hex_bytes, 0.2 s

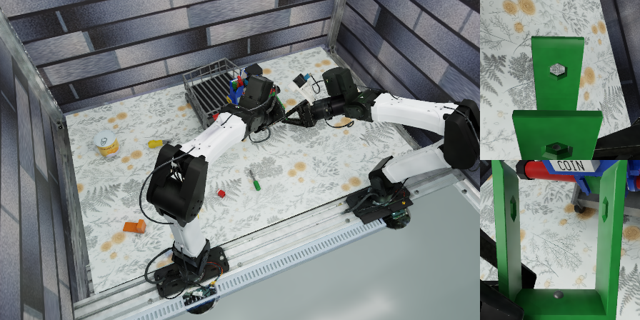R 136 769 717, -88 47 11, 35 46 81, 16. L 108 743 712, 49 60 64, 75 -65 4, 36. Camera 955, 0 81 59, 100 0 0

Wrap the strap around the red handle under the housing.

800800800800800800FFA7FF81C7E38008008009E6
